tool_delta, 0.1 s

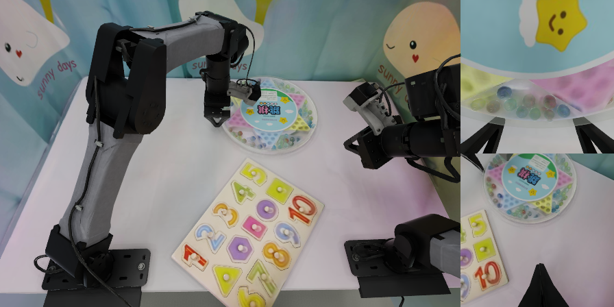R 268 424 282, -30 83 47, 85 0 53, 0. L -26 528 464, -3 100 1, 2 1 -100, 92. Camera 546, 2 86 52, 100 -2 0

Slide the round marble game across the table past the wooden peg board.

L557510500497516493500
